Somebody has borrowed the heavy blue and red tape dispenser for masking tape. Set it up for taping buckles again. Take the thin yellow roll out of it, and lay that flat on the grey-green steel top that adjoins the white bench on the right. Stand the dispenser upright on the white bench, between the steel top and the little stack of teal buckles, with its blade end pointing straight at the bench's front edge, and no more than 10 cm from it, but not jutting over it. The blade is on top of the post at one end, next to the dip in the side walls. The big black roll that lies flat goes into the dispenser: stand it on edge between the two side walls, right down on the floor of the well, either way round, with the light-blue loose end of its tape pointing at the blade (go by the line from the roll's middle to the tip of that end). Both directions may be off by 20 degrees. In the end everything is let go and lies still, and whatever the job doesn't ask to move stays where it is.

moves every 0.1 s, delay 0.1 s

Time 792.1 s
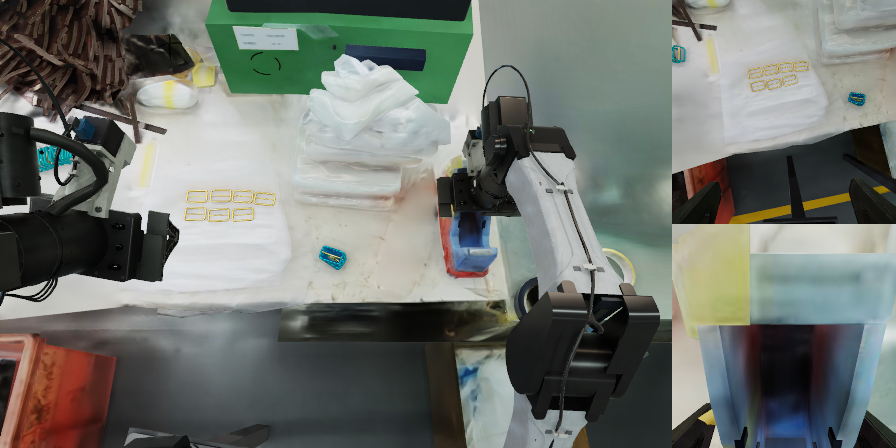C567 R556667328500599516600500500092 L441611298507587549599502483091

R502502494496500499500
R502489493497500499500
R502477493
R503465491501499498500
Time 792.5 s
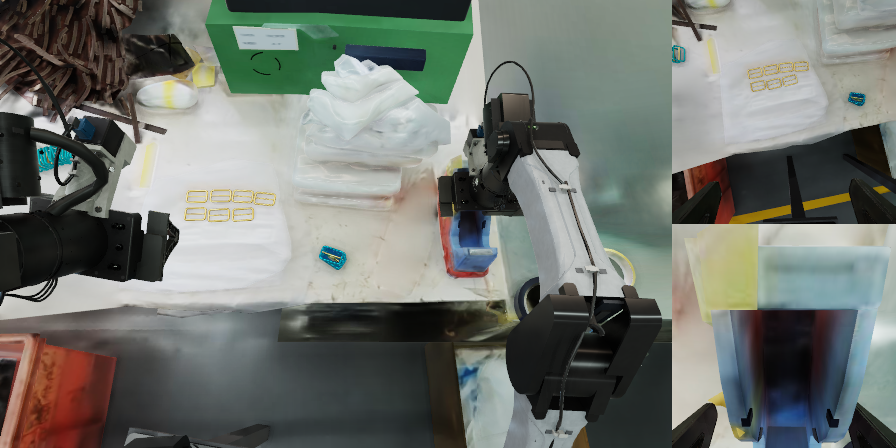C567 R556664326499599514600501500092 L441611298507587549599502483091

R504457490505498497500
R508462485507495494500
R512471481507492491500
R518492474505489487500
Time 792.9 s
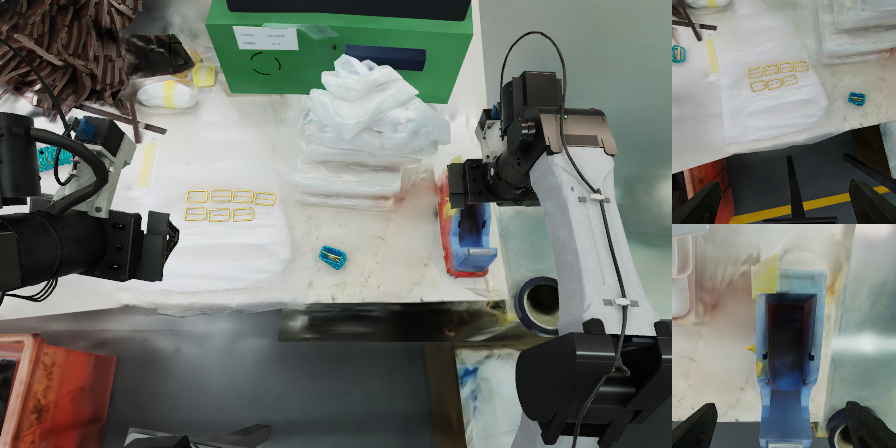C567 R556647324500597525600500503092 L441611298507587549599502483091

R523511469503486483500
R527521465501485480500
R528521464500484479500
R528518464501483478500
